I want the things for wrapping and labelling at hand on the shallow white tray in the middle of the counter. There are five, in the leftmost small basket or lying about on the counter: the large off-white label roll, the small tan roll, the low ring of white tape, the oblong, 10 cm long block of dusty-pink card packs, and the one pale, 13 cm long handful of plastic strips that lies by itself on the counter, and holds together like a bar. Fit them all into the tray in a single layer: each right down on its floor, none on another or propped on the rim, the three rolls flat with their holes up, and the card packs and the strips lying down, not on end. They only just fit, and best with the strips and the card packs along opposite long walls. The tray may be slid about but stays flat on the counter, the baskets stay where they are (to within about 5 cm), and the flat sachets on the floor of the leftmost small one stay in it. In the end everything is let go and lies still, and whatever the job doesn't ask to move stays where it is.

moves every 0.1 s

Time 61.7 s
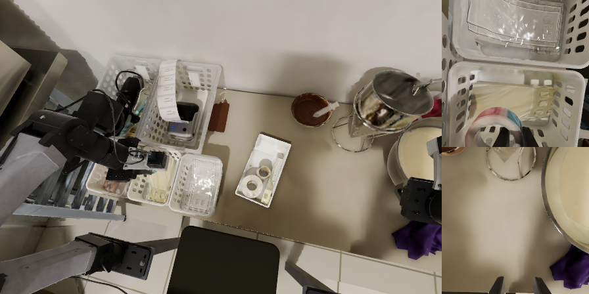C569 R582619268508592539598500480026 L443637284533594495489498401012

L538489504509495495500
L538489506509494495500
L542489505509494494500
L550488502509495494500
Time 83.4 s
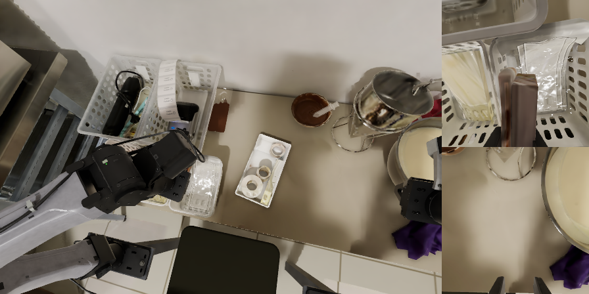C569 R582619268508592539598500480026 L462634279502598522594506466023

L527496496
L537496495502500500500
L528497496
L527498502501499500500
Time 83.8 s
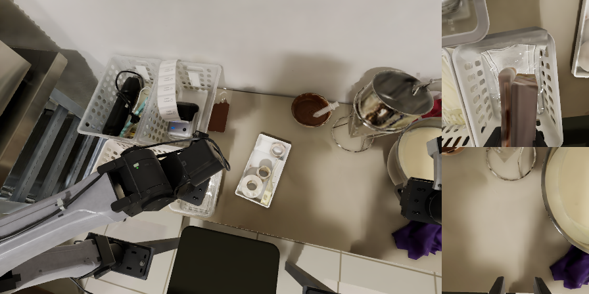C569 R582619268508592539598500480026 L473634277503598522593505465023

L529498508
L538498510501500500500
L527499506
L523500512500501501500
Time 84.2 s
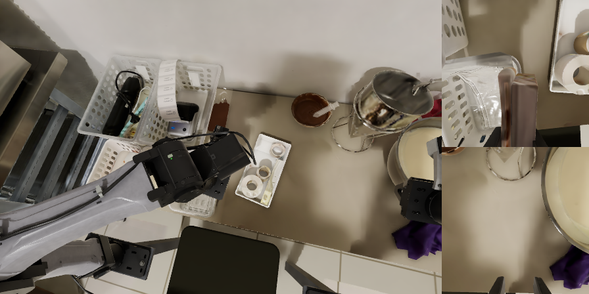C569 R582619268508592539598500480026 L484635280504597522594504465023

L522500520
L528501527500502501500
L527503529499503501500
L523504530499504502500
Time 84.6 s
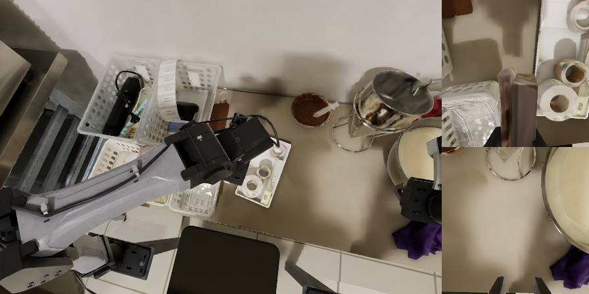C569 R582619268508592539598500480026 L495635289507597523594502465023

L523502529499504502500
L514502518498504502500
L514505517497505503500
L515507518496505503500
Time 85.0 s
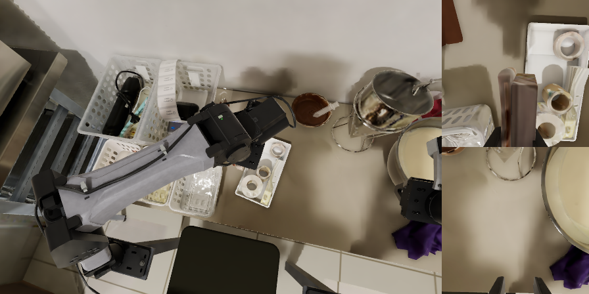C569 R582619268508592539598500480026 L503636297508597524593502464023

L521507523497505502500
L514509517497504503500
L508513508496504504500
L505514503496504504500
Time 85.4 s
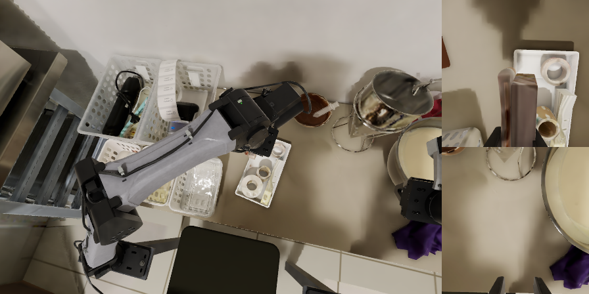C569 R582619268508592539598500480026 L511638304509597524593501462023

L506515503497503503500
L505515502497503503500
L504513502497503502500
L503510501498503502500
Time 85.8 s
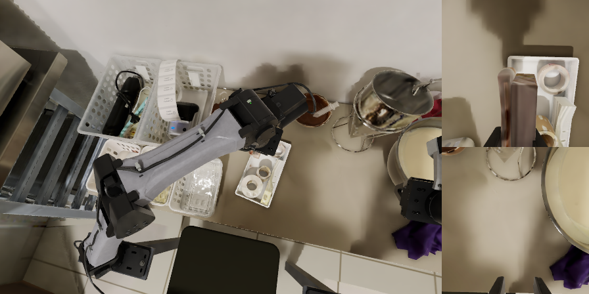C569 R582619268508592539598500480026 L514642306509597523592501462023

L503508501498503501500
L503508502498503501500
L504509502498503501500
L504509502498503501500
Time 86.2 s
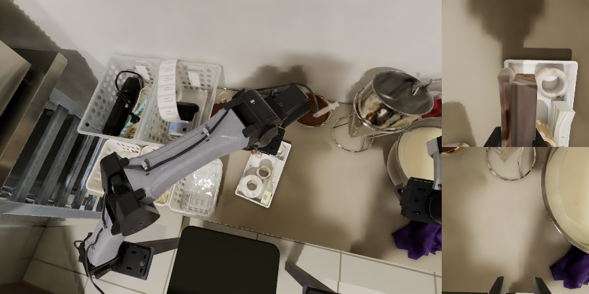C569 R582619268508592539598500480026 L515644307509597523592501461023

L501508500498503502500
L499505499498503502500
L498503499498503502500
L498503499498502501500
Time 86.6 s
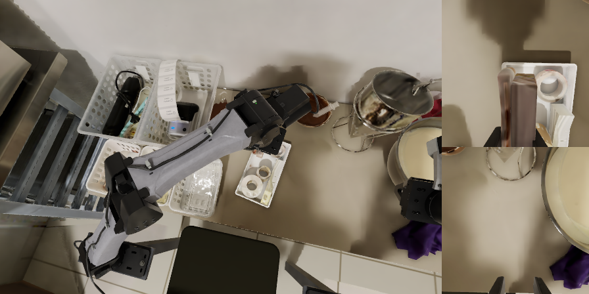C569 R582619268508592539598500480026 L516644307509597523592501461023

L498504499498502502500
L497505498498502502500
L497504498498502502500
L497503498
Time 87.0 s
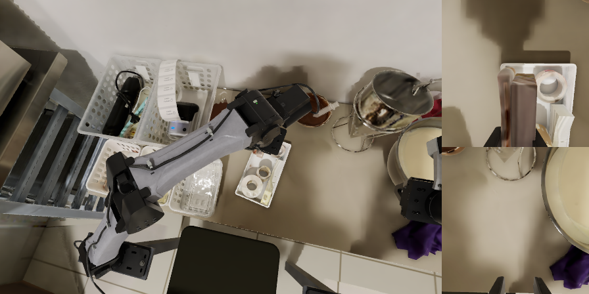C569 R582619268508592539598500480026 L516645307509597523592501460023

L497502499
L498502500
hold
hold
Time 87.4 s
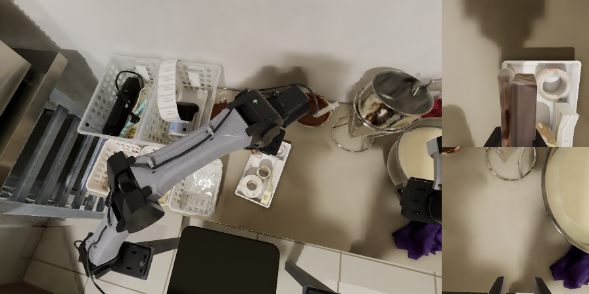C569 R582619268508592539598500480026 L515646307508597521591502459023

hold
L501498500
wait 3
L502508499502500501500
L503518499504500503500
L502527496504501505500
L499534496503500507500
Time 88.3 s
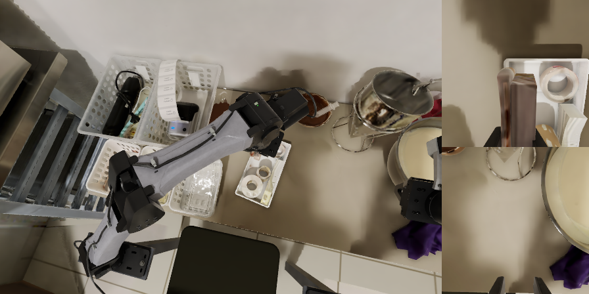C569 R582619268508592539598500480026 L514650306505598521591504459023

L501526497504500506500
L503517499504500504500
L502509501504499502500
L501506502504499501500
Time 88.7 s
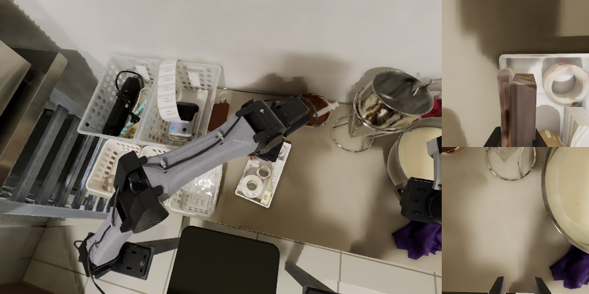C569 R582619268508592539598500480026 L514654305502598520591507458023

L501505502504499501500
L501505502504499501500
L501504501504499501500
L501502501
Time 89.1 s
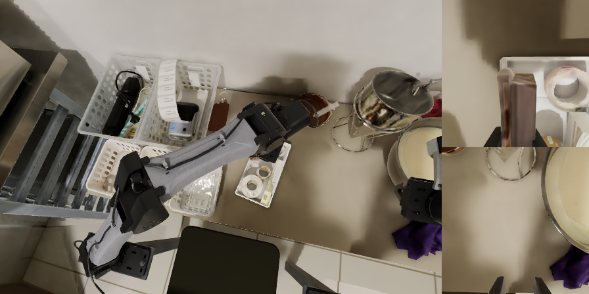C569 R582619268508592539598500480026 L514655305501597523591509458023

L501504500
L501506499
L501508499
L501508498
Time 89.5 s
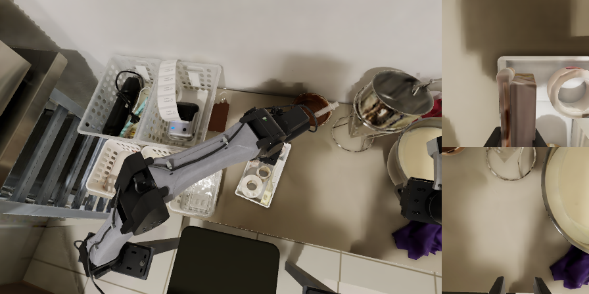C569 R582619268508592539598500480026 L514658305500597524591510459023

L502508499
L502508500
L502504501500500499516
L501500501500500499516
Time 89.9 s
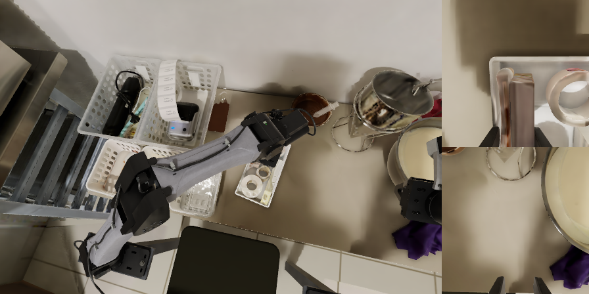C569 R582619268508592539598500480026 L515661305500597524591510459033

L500499500500500499510
hold
hold
L500497500
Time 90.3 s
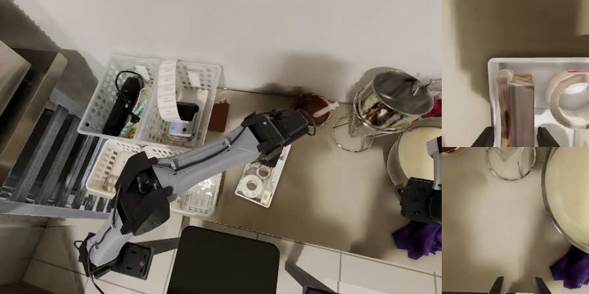C569 R582619268508592539598500480026 L515662305501597525591510459038

L496484497498500502500
L492472493496500504500
L495453491496501500540
L495444488496501498540
L492441479496501497534
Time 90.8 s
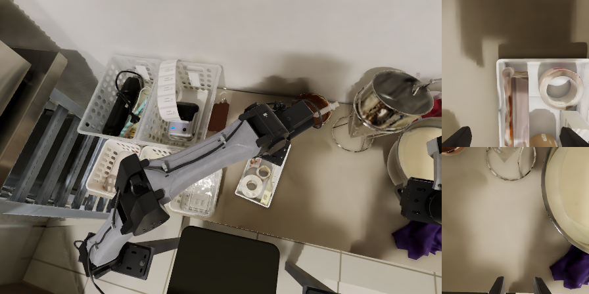C569 R582619268508592539598500480026 L516652305502597525591509459081

L491433472496502494514
L493427463497502491508
L496424458498502489500
L497445467498501491500
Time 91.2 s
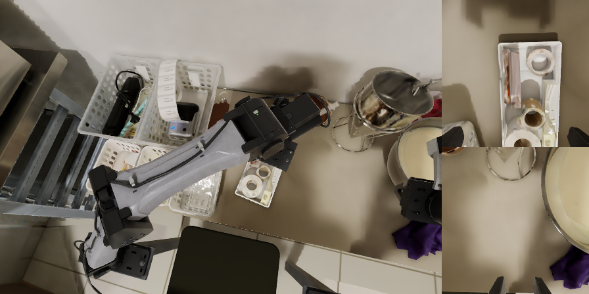C569 R582619268508592539598500480026 L515634297509596526591503458091

L495468477496501495500
L494487488495500499500
L494494491495500500500
L495494492496500500500
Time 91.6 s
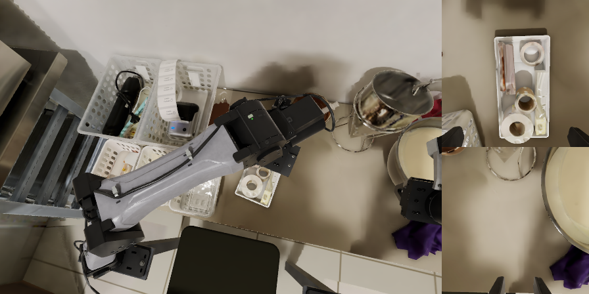C569 R582619268508592539598500480026 L515630294511596526590502457091

L497493493496500499500
L497493494497500499500
L499492496
L500493498
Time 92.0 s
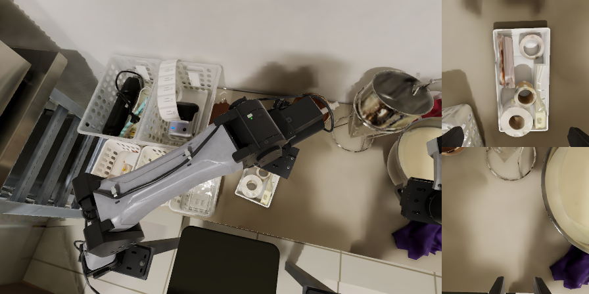C569 R582619268508592539598500480026 L514629292510597523590501457091

L500494499
L500495500
L500495500
L500495501
L500496501
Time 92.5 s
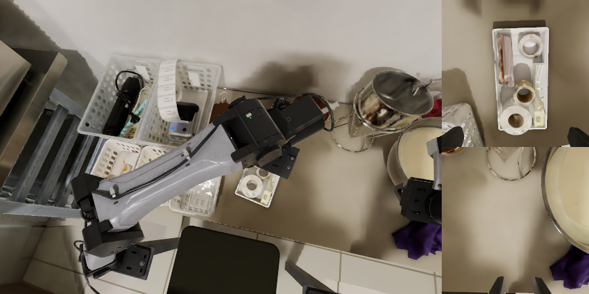C569 R582619268508592539598500480026 L514629292511597522590500457091

L500497501
hold
hold
hold
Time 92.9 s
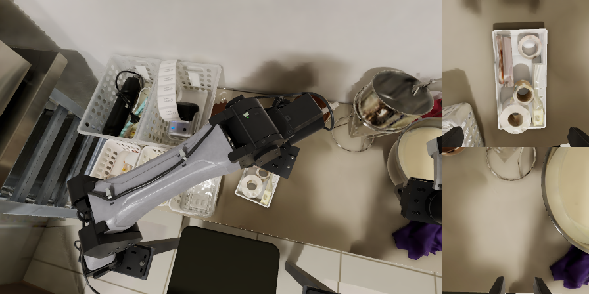C569 R582619268508592539598500480026 L514627292512597523590499457091

L501502501
L501502501
L501502501
L501502501
L501502501
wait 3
L500502500
L500503500
L500503500
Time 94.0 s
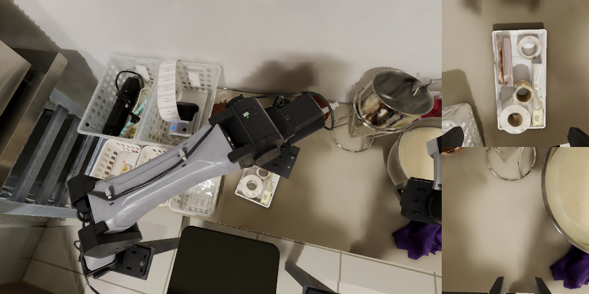C569 R582619268508592539598500480026 L514627292512597523590499457091

L499503500
L499503500
L499503500
L499503500
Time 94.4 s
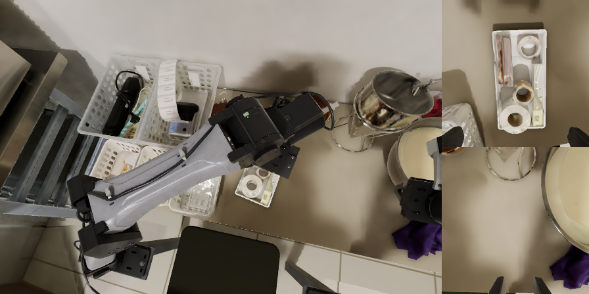C569 R582619268508592539598500480026 L514627292512597523590499457091

L499503500
L499503500
